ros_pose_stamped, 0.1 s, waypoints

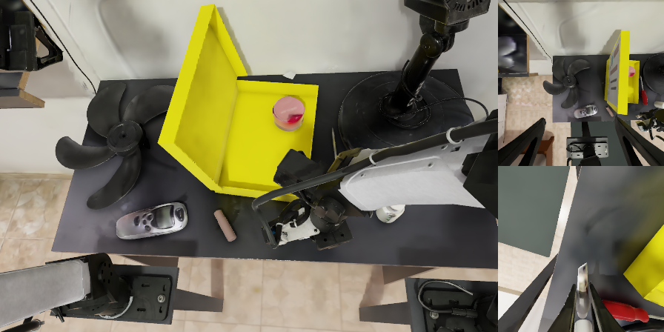R 141 -52 48, -7 11 -99, 94 34 -3, 16. L 273 346 423, 50 -2 -86, -2 -100 1, 92. Camera -13 -2 715, 40 13 -91, 6 -99 -12
right_pose: {position: {x: 0.1409, y: -0.0521, z: 0.0477}, orientation: {x: -0.574, y: -0.816, z: -0.025, w: 0.059}}
right_gripper: {position: 0.0161}
left_pose: {position: {x: 0.2727, y: 0.3461, z: 0.4225}, orientation: {x: 0.966, y: -0.008, z: 0.260, w: 0.006}}
left_gripper: {position: 0.0918}

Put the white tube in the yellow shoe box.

right_pose: {position: {x: 0.1462, y: -0.0443, z: 0.0588}, orientation: {x: -0.574, y: -0.815, z: -0.038, w: 0.060}}
right_gripper: {position: 0.0123}
left_pose: {position: {x: 0.2728, y: 0.3461, z: 0.4228}, orientation: {x: 0.965, y: -0.008, z: 0.261, w: 0.006}}
